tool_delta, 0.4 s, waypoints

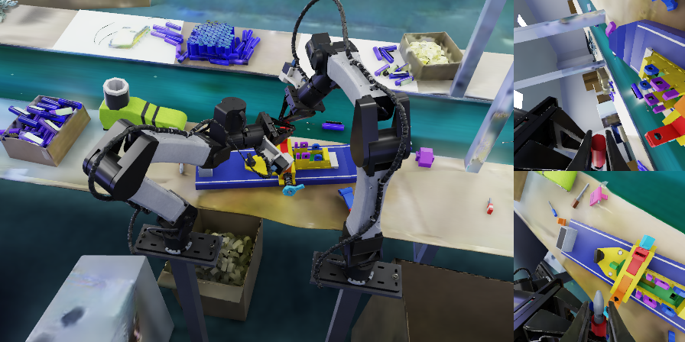R 74 773 877, -53 84 12, 80 44 41, 21. L 82 786 845, 88 22 42, -28 95 9, 15. Camera 970, 0 74 67, 100 0 0

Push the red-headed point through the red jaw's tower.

R497509472501499508501 L502500500500501500485
